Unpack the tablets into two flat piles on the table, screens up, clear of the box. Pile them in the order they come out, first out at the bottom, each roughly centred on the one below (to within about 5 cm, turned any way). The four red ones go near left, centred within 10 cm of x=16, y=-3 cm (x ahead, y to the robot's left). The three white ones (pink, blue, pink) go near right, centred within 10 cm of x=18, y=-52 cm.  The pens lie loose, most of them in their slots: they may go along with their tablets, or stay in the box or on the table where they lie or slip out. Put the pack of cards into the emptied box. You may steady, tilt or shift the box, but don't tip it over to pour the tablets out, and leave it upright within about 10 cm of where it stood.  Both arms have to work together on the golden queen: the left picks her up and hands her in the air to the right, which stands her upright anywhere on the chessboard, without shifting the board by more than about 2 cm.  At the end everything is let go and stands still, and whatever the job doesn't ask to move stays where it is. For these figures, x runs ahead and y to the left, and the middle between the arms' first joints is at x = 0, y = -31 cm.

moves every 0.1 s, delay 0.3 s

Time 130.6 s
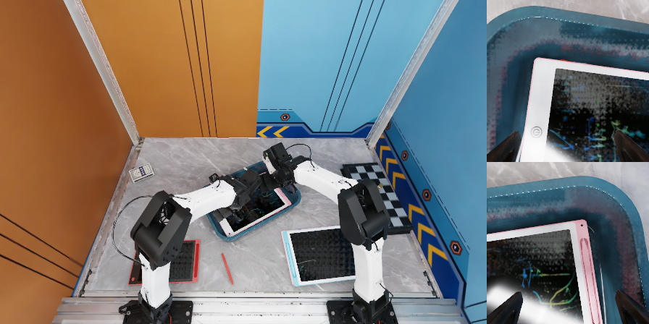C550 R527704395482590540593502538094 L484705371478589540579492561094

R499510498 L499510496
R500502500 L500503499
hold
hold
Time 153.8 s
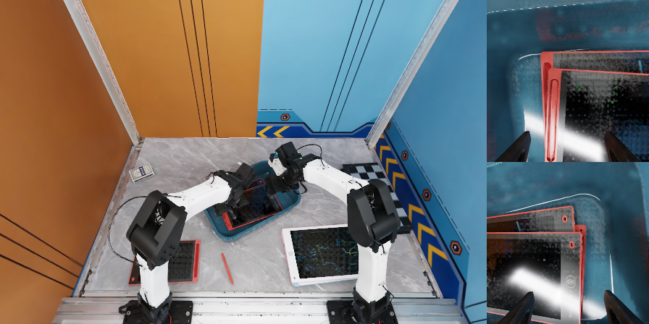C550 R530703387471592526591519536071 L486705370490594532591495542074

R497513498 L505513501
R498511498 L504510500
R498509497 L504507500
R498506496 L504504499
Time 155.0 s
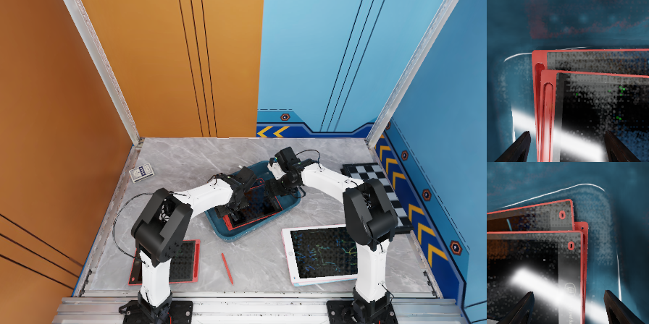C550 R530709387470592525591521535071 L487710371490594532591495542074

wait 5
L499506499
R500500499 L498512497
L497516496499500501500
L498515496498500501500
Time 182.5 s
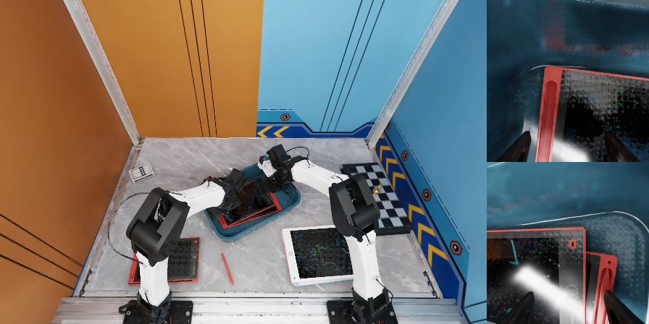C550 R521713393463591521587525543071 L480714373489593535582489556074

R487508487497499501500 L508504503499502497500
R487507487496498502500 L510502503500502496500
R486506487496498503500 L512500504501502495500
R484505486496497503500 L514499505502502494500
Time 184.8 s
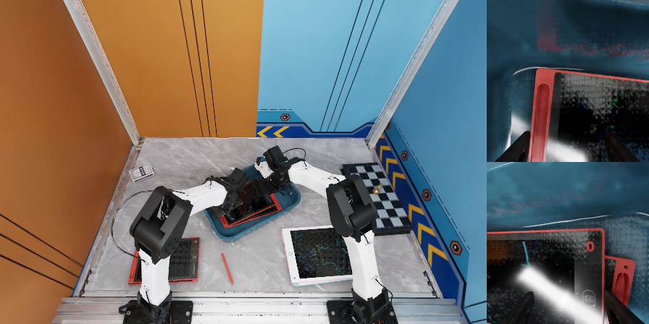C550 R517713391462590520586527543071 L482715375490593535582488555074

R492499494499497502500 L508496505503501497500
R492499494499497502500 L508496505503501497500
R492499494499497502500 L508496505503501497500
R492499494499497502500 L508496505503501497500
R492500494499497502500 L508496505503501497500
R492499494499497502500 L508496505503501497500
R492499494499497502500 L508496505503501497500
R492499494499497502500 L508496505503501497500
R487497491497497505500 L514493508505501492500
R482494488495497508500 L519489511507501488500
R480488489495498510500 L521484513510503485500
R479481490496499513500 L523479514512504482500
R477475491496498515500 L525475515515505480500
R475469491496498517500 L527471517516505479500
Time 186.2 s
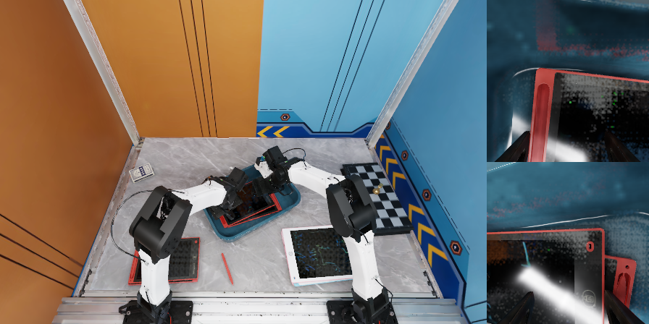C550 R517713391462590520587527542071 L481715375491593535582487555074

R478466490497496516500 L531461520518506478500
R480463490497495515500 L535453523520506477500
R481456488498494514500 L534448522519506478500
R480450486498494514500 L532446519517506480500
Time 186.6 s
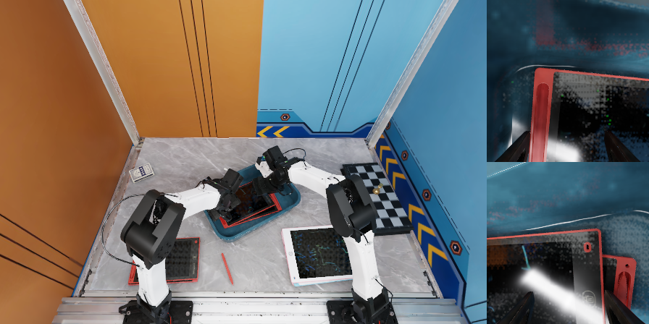C550 R517713391461590520588530538071 L481714374500592538581478554074

R479444483497493514500 L528445515514506483500
R477439482496493513500 L525445512511505486500
R480433484497493512500 L520444508507504489500
R484430486498494511500 L516442506505503492500
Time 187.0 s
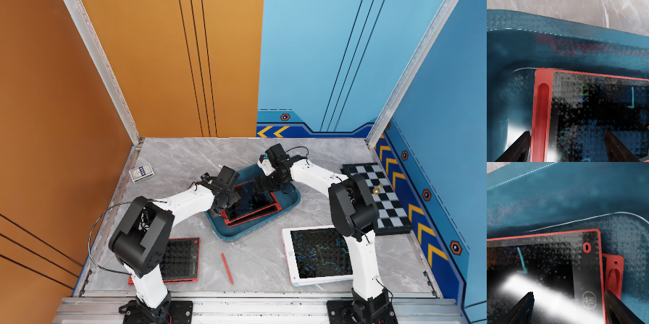C550 R519710392461590520589530535071 L483704376509588546580466550074

R487437487499495510500 L514452504504503493500
R489447486499495510500 L512466502503503494500
R490457486499495509500 L510479500502503495500
R491462487500496509500 L509487499500502496500
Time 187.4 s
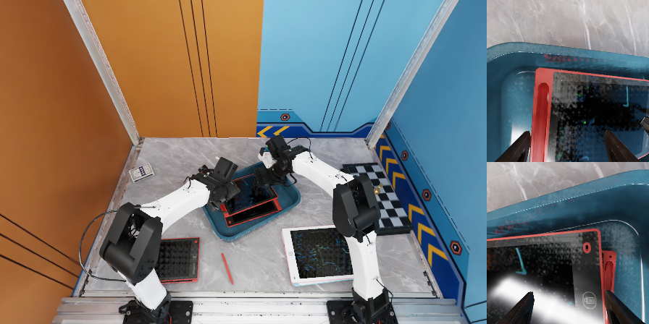C550 R519699393462590520589530534071 L483692376510587548579464549074

R491461491501496509500 L507488500500502497500
R492460494502496509500 L505487500501501498500
R493458496503497509500 L504489500500501499500
R492462496503497509500 L504492500
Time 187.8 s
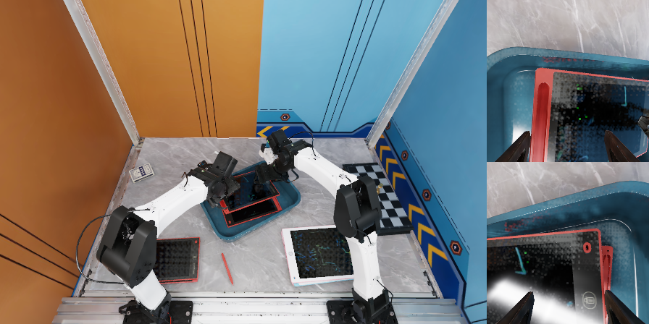C550 R519696392462591519589530534071 L483689376511588547579464549074

R492465496503497509500 L504493500
R492467496503497509500 L504495500
R493467496503497509500 L504496500
R492467496503497509500 L504496500
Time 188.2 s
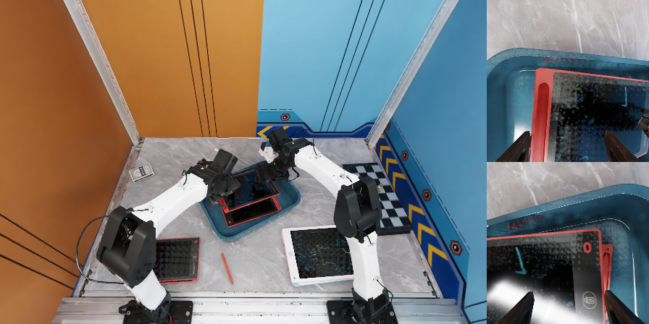C550 R519694392462591518589530534071 L483687376511588546580464549074

R493467496504497508500 L504496500
R493469497504497508500 L504497501
R492472497503497508500 L504497501
R492475497502497508500 L504497501
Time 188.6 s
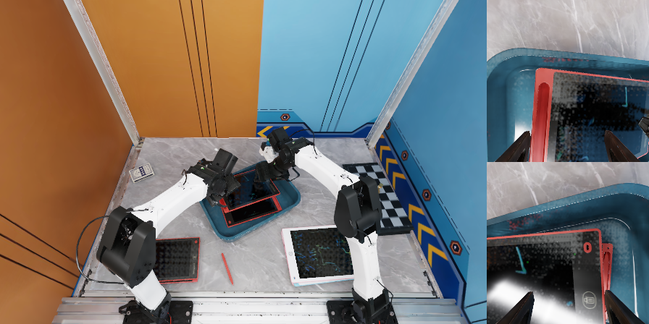C550 R519693392462591518589530534071 L483687376510588546580465549074

R492477497502497507500 L504496501
R492477497502497507500 L504496501
R492478497502497507500 L504496501
R492478497502497507500 L504497501
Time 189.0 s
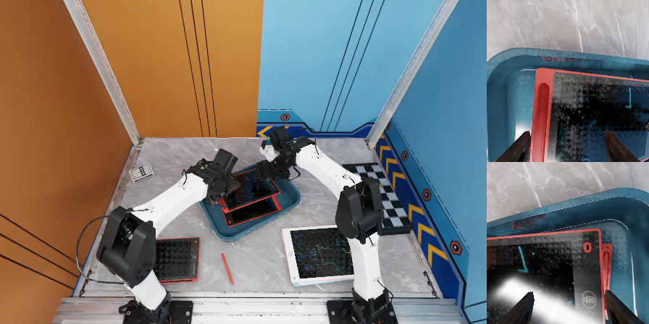C550 R519691392461590519589531534071 L483687376510588546580465549074

R492479497502497507500 L504496501
R492479497502497507500 L505497501
R492479497502497507500 L504496501
R492479497502497507500 L504496501
R492479497502497507500 L504496501
R492479497502497507500 L504496501
R492479497502497507500 L505496501
R492479497502497507500 L505497501
R500500500500500500500 L500500500500500500500
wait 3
R492487495502502503500 L495496493500503500500
R485474491503503506500 L491493486500506501500
R483471490504503507500 L489493484500506501500
R475470483505505507500 L481496476499508500500
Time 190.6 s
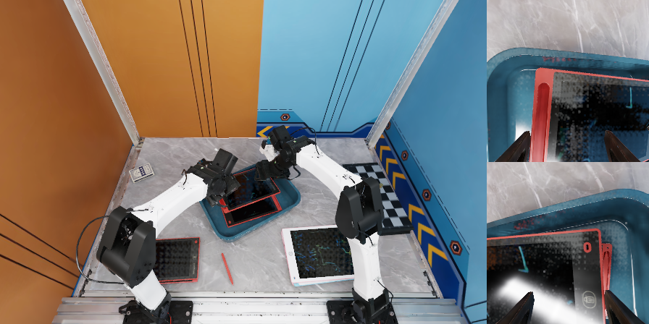C550 R519691392461590519589531534071 L483687375510588546580465549074

R468473477506507507500 L474503470497509500500
R468478479506507506500 L476509470496509500500
R466481480506507506500 L475511468496510501500
R466482483507508506500 L477513466495511500500
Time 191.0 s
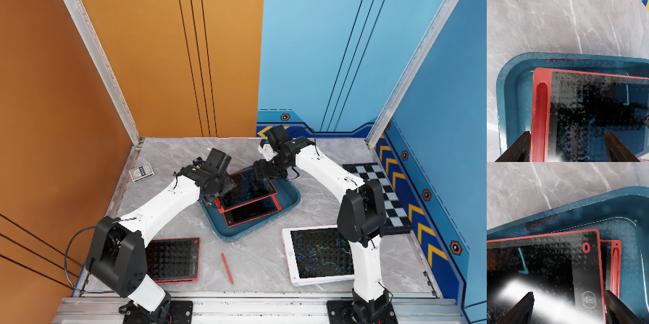C550 R514686387459589521589534530071 L477682371513587547582464544074

R465482482507508506500 L476515464495511499500
R463480482508509507500 L475515462494512499500
R462479483509509508500 L476516460493512498500
R465478486510509508500 L479517461492512498500
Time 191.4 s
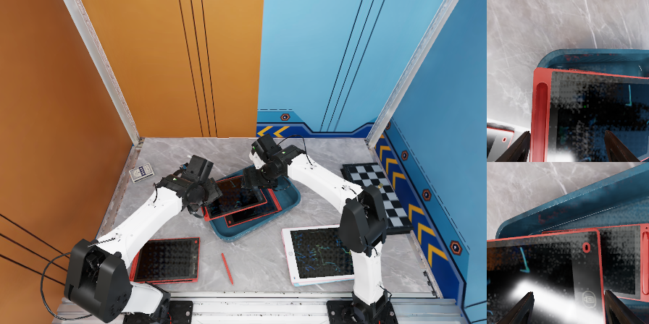C550 R506686378460589522590534526071 L468682364514588546585465540074

R464477487510509509500 L480518458491512498500
R462476488510510510500 L480519455490513497500
R468475496511509510500 L487519459490512496500
R466474497511509510500 L489520457489512495500
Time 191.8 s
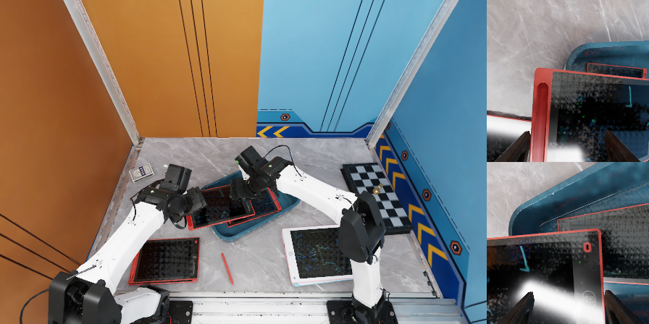C550 R496686368462589523592534521071 L458682356516588546587466536074

R465474498512509511500 L490522453487512494500
R461473497512510512500 L489524448486512493500
R459472498512510512500 L489524445485512493500
R459472503513511512500 L494524444484513492500
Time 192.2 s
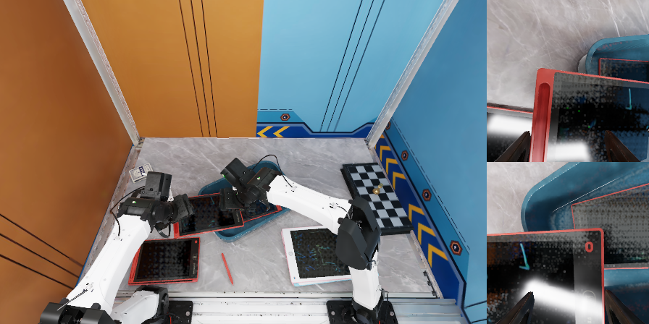C550 R488686358463590524593534517071 L449682350517587546589466531074

R460472508513512512500 L498525443483513490500
R462478511512512511500 L503526442481513489500
R464484512511512510500 L508526441481512487500
R466485513511512510500 L513524441481512485500
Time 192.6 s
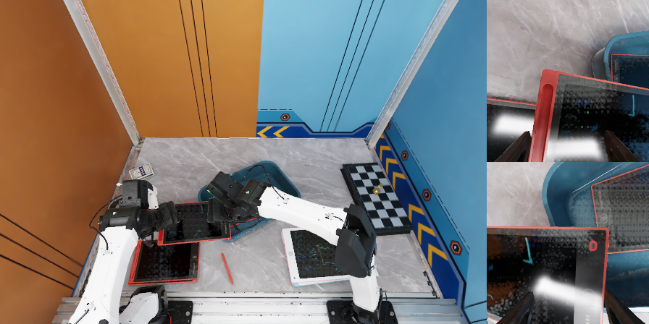C550 R478683347461588526592536514071 L438682344518587546591467527074

R466484514512513510500 L515523440481511483500
R467483515512513510500 L518521441481511482500
R467483516512513510500 L521520441481511481500
R468484517512513510500 L525519442481510479500
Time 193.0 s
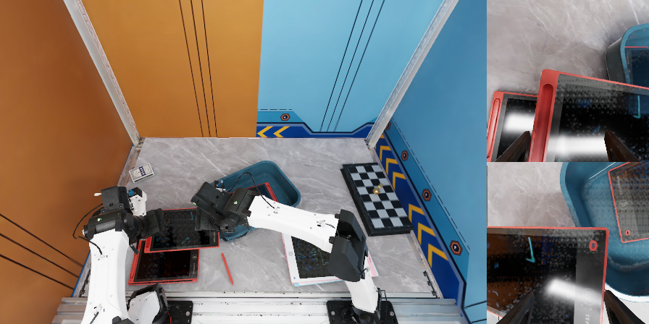C550 R471683340461588527592537511071 L431683338519588545592469523074

R468484518512513510500 L527516443482510478500
R468486518512513510500 L529515445483509477500
R467487519512514511500 L531514447483509476500
R465493520513514512500 L531519450484509476500
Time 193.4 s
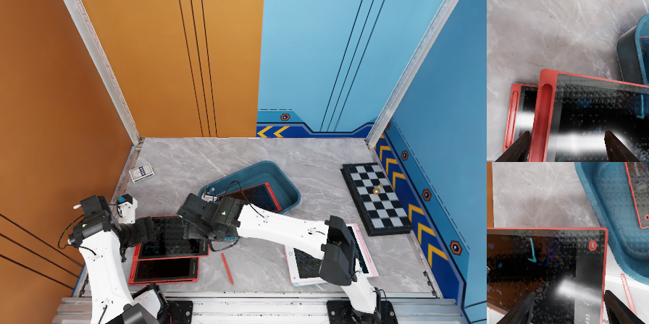C550 R465683334461588528592538508071 L425685333519588543593470520074

R462498520513514513500 L532524452485508476500
R464509524513512513500 L536535455486505475500
R466516529513511514500 L541546459486503475500
R472520535514510514500 L547549463486502474500
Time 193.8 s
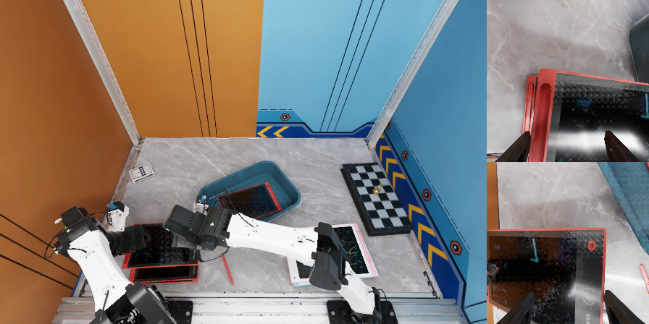C550 R458684328461587530592540504071 L418687328521589540594471517074

R474521539514510514500 L550546466486501474500
R477521540514510513500 L550542467486500475500
R479520540514510512500 L550540467486500475500
R490521541514510507500 L547536467486500478500
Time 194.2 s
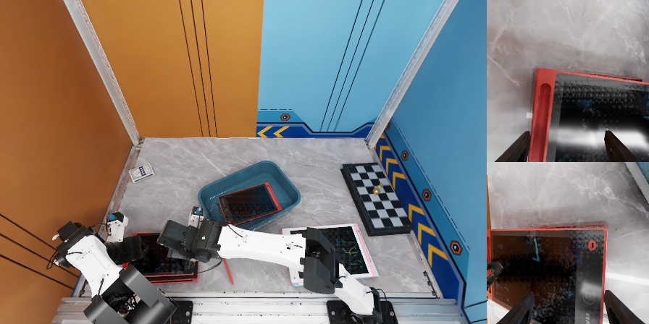C550 R455695324462588529592539503071 L415701325522590539594471515074

R500523542514510502500 L543531467485499480500
R504518542514510500500 L541524466486499481500
R515515541514510497500 L530518468486499483500
R525513541513510495500 L522514469487499485500
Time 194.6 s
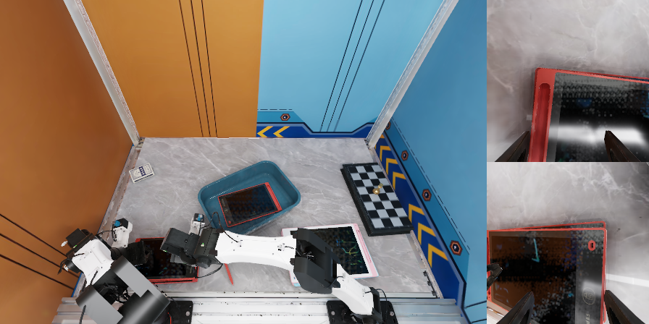C550 R455705324463588530592539502071 L415710325522590539595471515074

R531512541513510493500 L517511471487500487500
R527493533511508494500 L512494478491500491500
R520472526509506497500 L509481485494501493500
R516468527509506499500 L515484482493500492500
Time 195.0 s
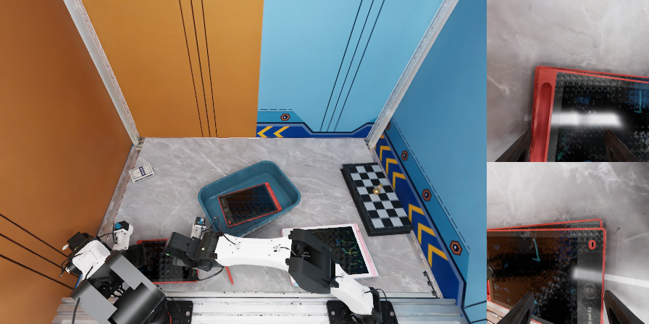C550 R457712324465589529593536502071 L414712324524589539594469515074

R515471530510507499500 L523495476490500489500
R514478535512508498500 L532508470487499486500
R516486538512509497500 L532512468485499485500
R517488539513509496500 L530512469486499486500
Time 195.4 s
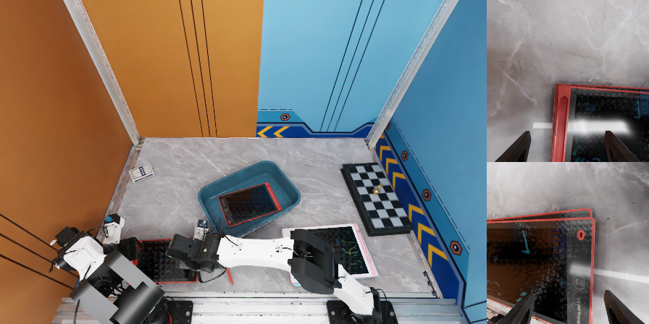C550 R458709322464590526593536503071 L408705329518588545596474512074

R516488539513509497500 L530512469486499486500
R515488537513509497500 L529511471486499487500
R513488534512508497500 L527510474487500488500
R511491527511506497500 L523507479489500490500
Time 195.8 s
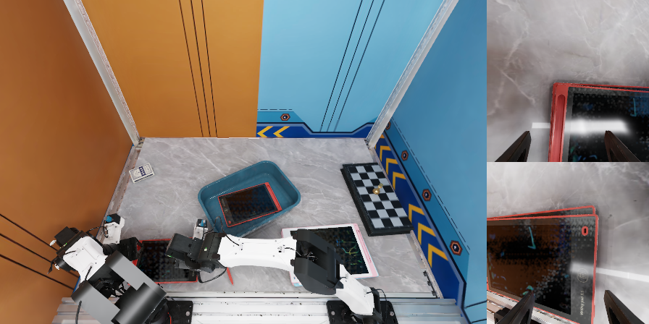C550 R458708321464590526593536503071 L409705327520588544595472512074

R507495517509504498500 L518504484492500492500
R504497510507502498500 L514502488495500493500
R502498506505502499500 L510501492497500495500
R501500504503501499500 L506500496498500497500
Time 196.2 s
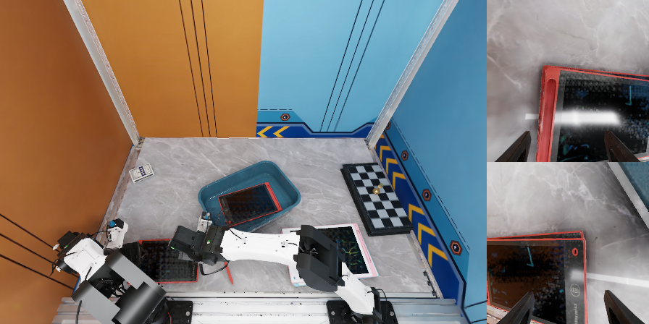C550 R461705328467589532594535500071 L413707323525589538594468514074

L503500499
hold
R499501498
R499502498
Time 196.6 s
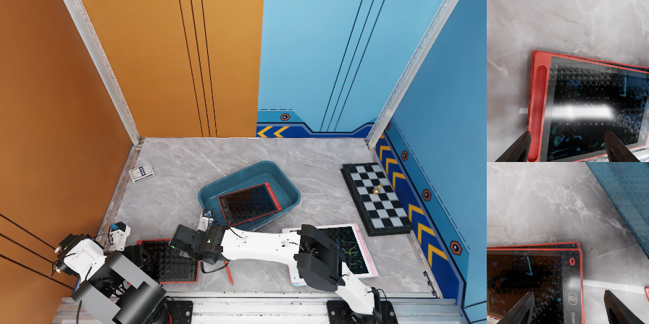C550 R462704331469587538594534500071 L416707321529589534592464516074

R499501498
R499501498
R499501498
R499501498
R499501498
R499501498
R499501498
R499495499 L499493501
R500489499 L499487501
R504469502 L502467502
R510453505500498499500 L504449503
R522453513500496498500 L515448508500498502500
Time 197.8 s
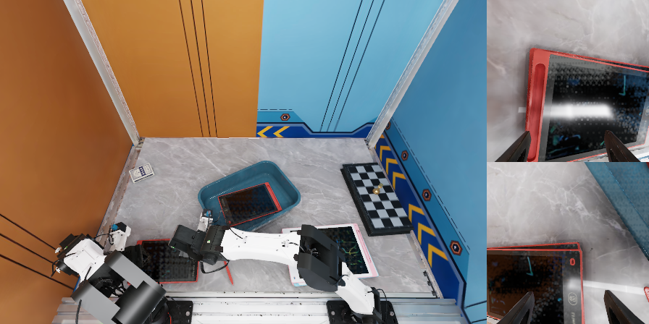C550 R461703331468587538594534500071 L416707320530589533592463516074

R532459521500494497500 L528458509499496500500
R539473526499494495500 L537471508497494498500
R542494530499493493500 L536483509496491498500
R543509527499491491500 L533490514497488501500
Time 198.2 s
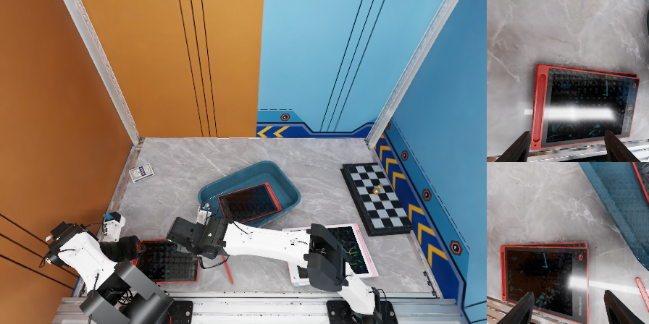C550 R463689332466586538593536504071 L418692325525590536594469513074

R541515525498489491500 L531495518498487502500
R536510526499489494500 L528499521499485503500
R533504528500489497500 L526503523499483504500
R533502527500489498500 L524504525500482504500
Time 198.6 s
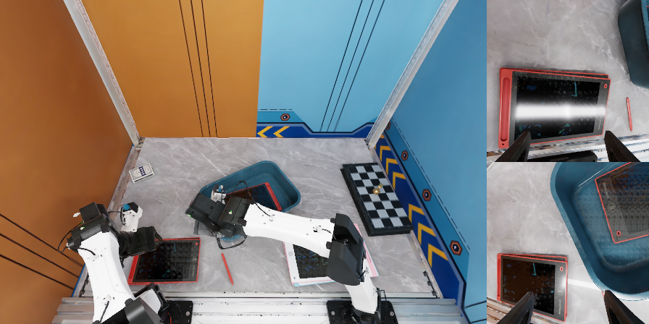C550 R475686341469588537595530507071 L430688328526590534594468513074

R533503527500488498500 L523502527501482505500
R532504528500488498500 L522501529502481506500
R532505527500488497500 L523501531503482506500
R532506526500488497500 L524498533504482506500
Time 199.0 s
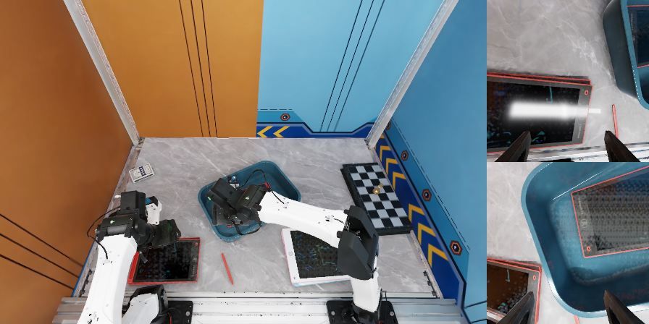C550 R489687352472590534596524516071 L444688333521592532594472519074

R533505526500488497500 L524493536507482506500
R534505525500488497500 L526489538509483505500
R534505526500488497500 L527489538509484505500
R535506525500488497500 L528491537508485504500
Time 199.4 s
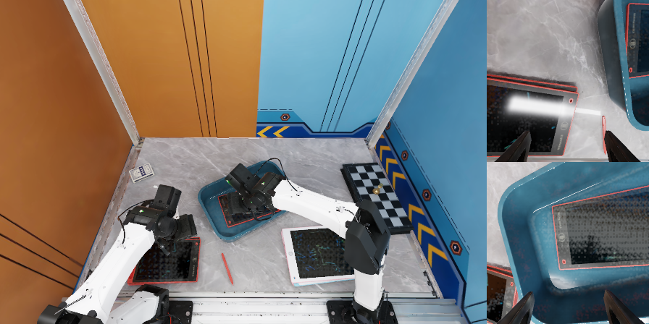C550 R498688360472591532595521523071 L454692337514595528594478527074

R534506524500487497500 L529492536507486504500
R535507523499487497500 L530492534507487504500
R535507522499487497500 L530491533507487505500
R533508520498488496500 L528492531507488505500
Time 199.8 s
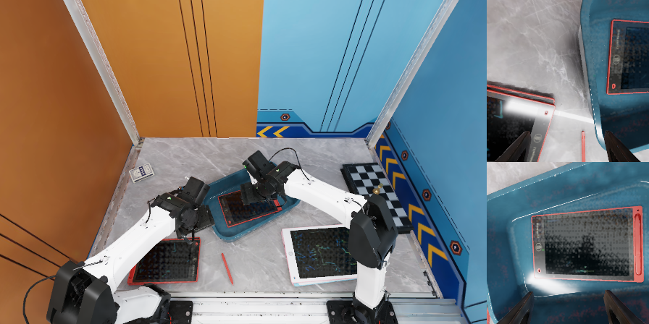C550 R509689370473591531594517531071 L465692345506595530592483534074

R523507513498490497500 L518492524507490504500
R517507511498491498500 L513493520506491504500
R514509511497492498500 L510494517505492504500
R513511511497493499500 L512494518505493504500
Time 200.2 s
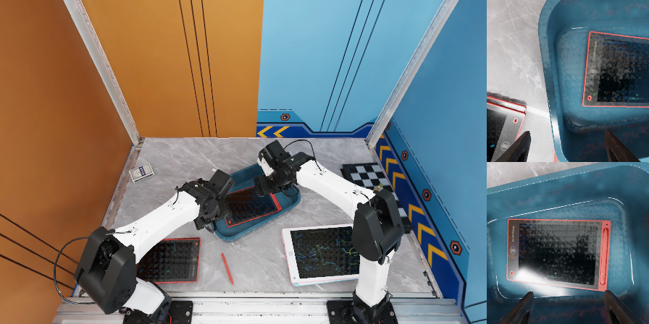C550 R521689379474592530591513539071 L476692353500595532590486541074

R513513511496495499500 L510495515504494504500
R513516508496496498500 L507495512504495504500
R509516506495496499500 L505495510503496504500
R507515505495496499500 L504495509503497503500
